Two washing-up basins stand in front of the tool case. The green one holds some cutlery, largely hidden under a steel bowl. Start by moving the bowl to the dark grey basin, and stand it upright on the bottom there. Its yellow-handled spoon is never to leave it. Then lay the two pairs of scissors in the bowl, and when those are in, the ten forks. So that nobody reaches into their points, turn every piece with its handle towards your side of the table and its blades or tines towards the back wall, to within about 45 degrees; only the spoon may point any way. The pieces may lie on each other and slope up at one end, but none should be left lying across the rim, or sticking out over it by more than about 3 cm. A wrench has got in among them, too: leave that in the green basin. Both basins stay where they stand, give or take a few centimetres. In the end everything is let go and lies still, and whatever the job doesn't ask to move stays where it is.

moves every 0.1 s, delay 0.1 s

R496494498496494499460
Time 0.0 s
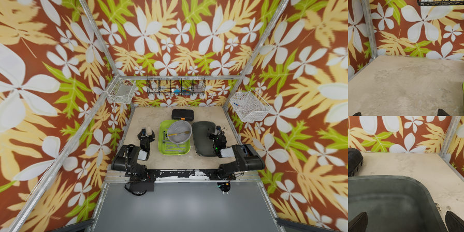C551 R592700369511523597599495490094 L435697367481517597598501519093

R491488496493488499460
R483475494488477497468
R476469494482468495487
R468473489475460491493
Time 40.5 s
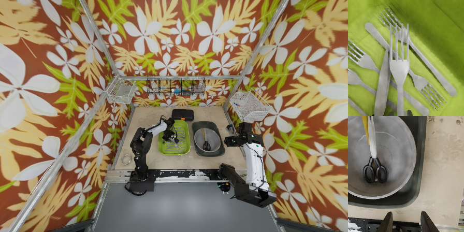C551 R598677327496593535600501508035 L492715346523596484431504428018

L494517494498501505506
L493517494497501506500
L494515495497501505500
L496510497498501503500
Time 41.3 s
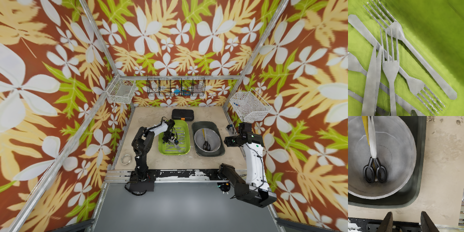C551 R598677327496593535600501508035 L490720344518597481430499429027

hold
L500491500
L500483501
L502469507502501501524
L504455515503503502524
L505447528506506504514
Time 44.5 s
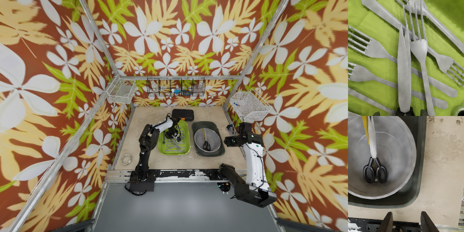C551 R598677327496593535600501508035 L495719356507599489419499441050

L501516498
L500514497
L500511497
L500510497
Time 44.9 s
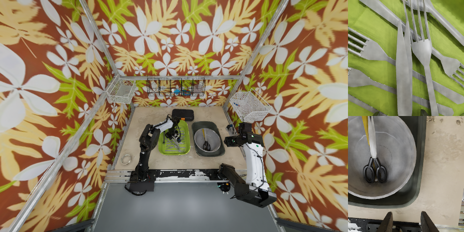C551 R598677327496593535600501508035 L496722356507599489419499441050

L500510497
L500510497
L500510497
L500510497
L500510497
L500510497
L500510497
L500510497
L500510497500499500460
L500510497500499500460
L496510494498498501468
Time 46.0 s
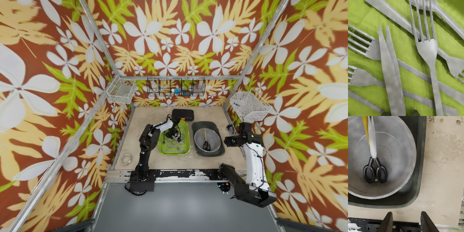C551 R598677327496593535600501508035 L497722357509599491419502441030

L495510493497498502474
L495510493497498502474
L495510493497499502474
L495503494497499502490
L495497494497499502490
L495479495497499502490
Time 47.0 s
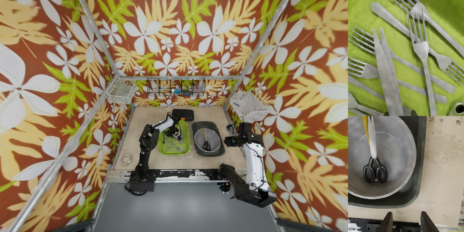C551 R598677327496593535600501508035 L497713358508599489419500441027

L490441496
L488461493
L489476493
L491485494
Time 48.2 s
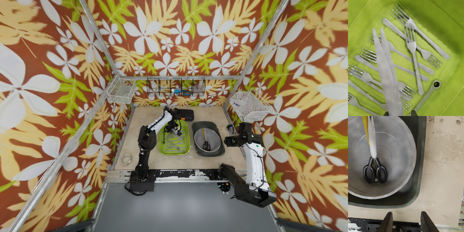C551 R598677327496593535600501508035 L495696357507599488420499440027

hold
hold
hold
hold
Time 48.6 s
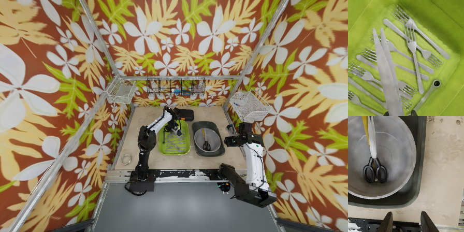C551 R598677327496593535600501508035 L496695358508599489420499441027

hold
hold
L500502500
hold
L500502500
L500502500
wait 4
L507501498499493501490
L514500496497486501490
L527499493495473502490
L538499489492464503490
L547501483488456502490
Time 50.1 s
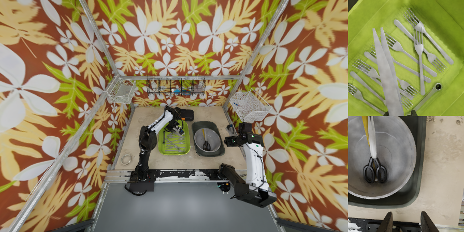C551 R598677327496593535600501508035 L500694358509599491429499430027

L549501480486450501490
L550501479485446500490
L552501480485444500490
L556501481485443498490
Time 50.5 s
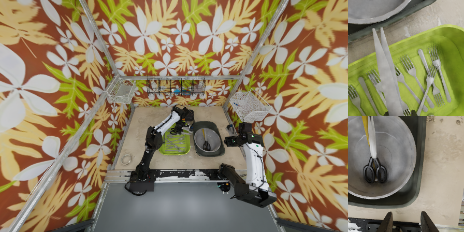C551 R598677327496593535600501508035 L515693355513598488465493407027

L558503481484443497490
L559504483485443495490
L562504488487443493490
L564504492489443491490
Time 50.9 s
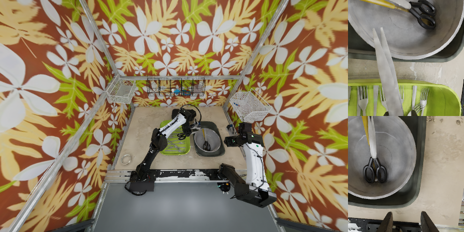C551 R598677327496593535600501508035 L531693350522597486515483403027

L566503496491443489490
L566504499492443488490
L565506502493443488490
L560511505494443488490
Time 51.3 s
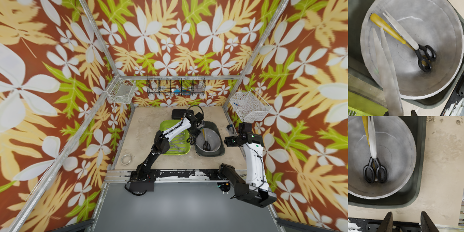C551 R598677327496593535600501508035 L547692346534594495559474424027

L557514507496443488490
L552515510498444488490
L550515511500445488490
L542523512501453489490
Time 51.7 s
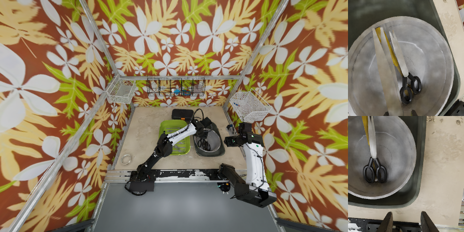C551 R598677327496593535600501508035 L562695345540591511587467463027

L535528513503460489490
L525531514503472491490
L517535514503481492490
L513532512503488494490
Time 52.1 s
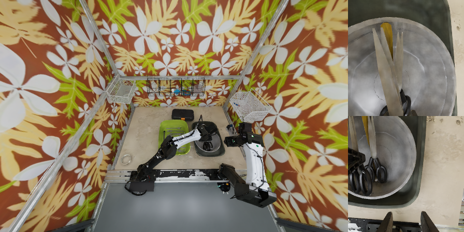C551 R598677327496593535600501508035 L569703345538589524593463493027

L511527509503492495490
L512512508504495495490
L512505507504496494490
L511504505503497495514
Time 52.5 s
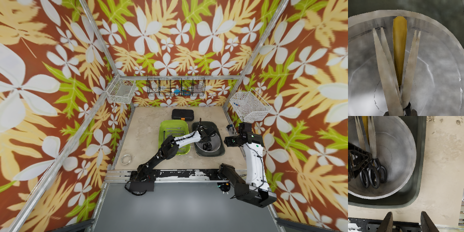C551 R598677327496593535600501508035 L570710347537589527592462498027

L509505504502498497510
L508504503502498497509
L507504503502498497500
L506505502502498498500
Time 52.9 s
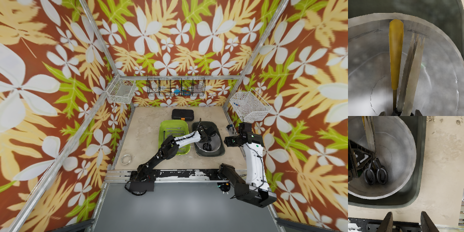C551 R598677327496593535600501508035 L571710347539588528591460499037

L503506500
L500507499
L499508498
L498507498
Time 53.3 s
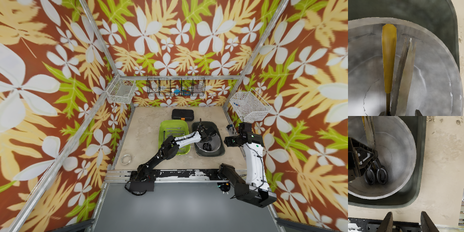C551 R598677327496593535600501508035 L573710348541586530590457500037

L498505499
hold
hold
hold
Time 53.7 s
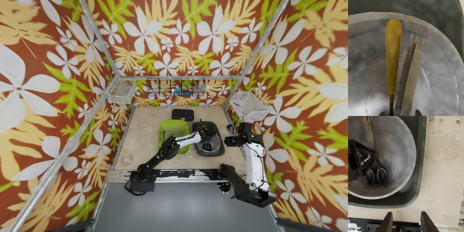C551 R598677327496593535600501508035 L572711348540587530591459500037

L500490500
L500480500
L497466500500503501500
L494454502500506501500
L481456504501516503495
L469465505501525506494
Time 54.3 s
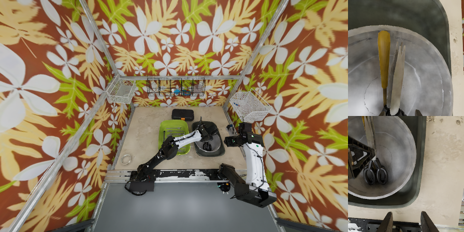C551 R598677327496593535600501508035 L573703348541586530591458497036

L453476507501535509500
L446471510503542507500
L444466508505548505500
L446465504506552502500
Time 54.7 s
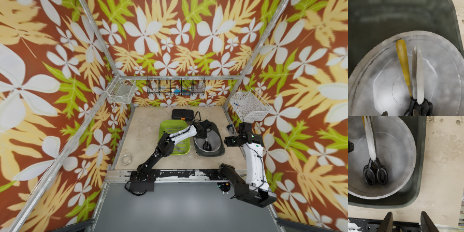C551 R598677327496593535600501508035 L559702352537591517591469471032

L446469499507555502500
L444475495507556502500
L442479494508556501500
L441480493508556499500
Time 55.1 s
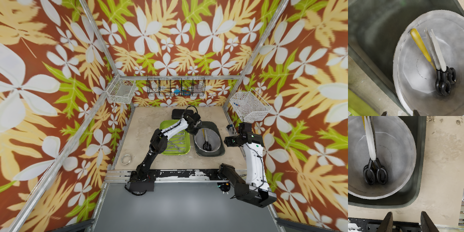C551 R598677327496593535600501508035 L542698356537593504569475432032

L440481492509556498500
L441481491509556496500
L441483489509556494500
L442485487509556493500
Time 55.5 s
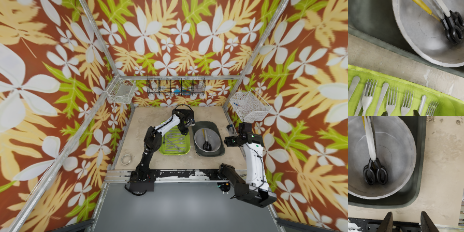C551 R598677327496593535600501508035 L522699358532594492529482406032

L442488485509555492500
L443489484509555491500
L446490483508554489500
L449491483507552488500
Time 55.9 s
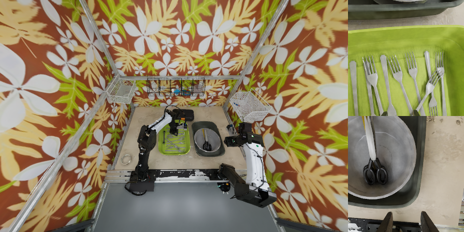C551 R598677327496593535600501508035 L503701357528595483481488403032

L459491483506545488500
L468489483504538489500
L483486486503526490500
L493483487501516492500
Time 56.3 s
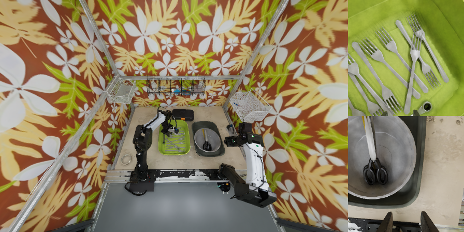C551 R598677327496593535600501508035 L489703355525594477444495417032

L498482488500509494500
L499482488499505495500
L499482488498503495500
L499482488498502495500
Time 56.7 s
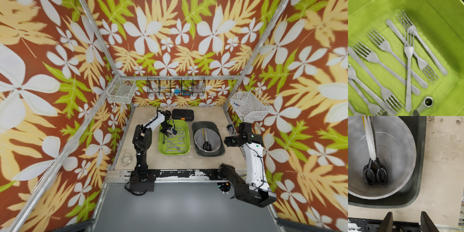C551 R598677327496593535600501508035 L488703355525594477436498423032

L501485490498501496500
L501490493498500497500
L500497496
hold
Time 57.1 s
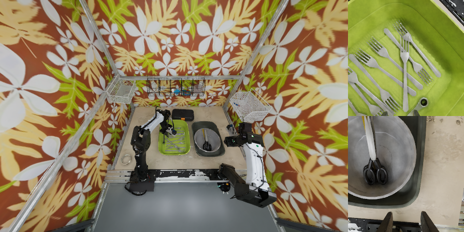C551 R598677327496593535600501508035 L488699352528593475434500425032

hold
hold
L500502501
L500502501
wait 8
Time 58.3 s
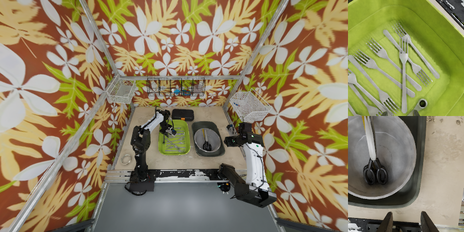C551 R598677327496593535600501508035 L488699352529592474434500425032

hold
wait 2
L503512497
L507524494
L512540491
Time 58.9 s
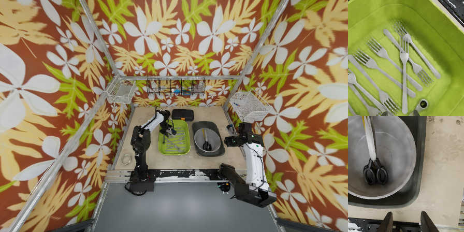C551 R598677327496593535600501508035 L488701351529592474435499424032

L518547491502499499500
L521544494503499499500
L520539499504498498500
L517528504504498498500
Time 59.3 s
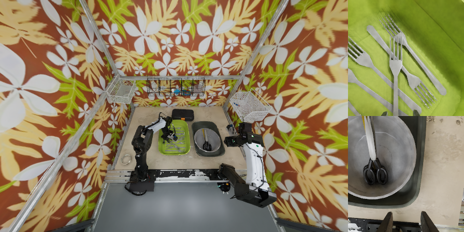C551 R598677327496593535600501508035 L490715345527592472435496424032

L513523504503498498500
L510518502
L509517500
L507515499
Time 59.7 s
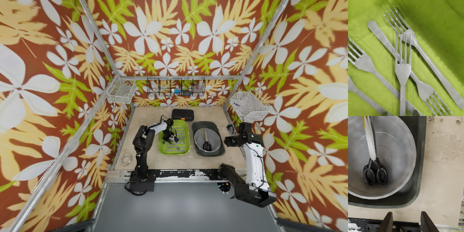C551 R598677327496593535600501508035 L493721346529593476436500423032

L506514498
L504511498
L504511498
L503510499
